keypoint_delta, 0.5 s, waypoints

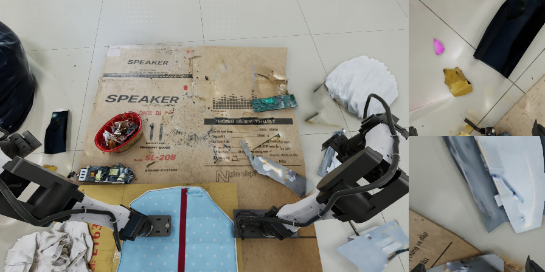R 468 731 230, 2 100 2, 59 0 -81, 79. L -614 658 227, -29 91 29, 70 0 71, 92. Camera 834, -1 92 40, 100 1 0

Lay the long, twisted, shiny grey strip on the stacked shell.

R422496493574502519434497459 L500500500497500496504499503
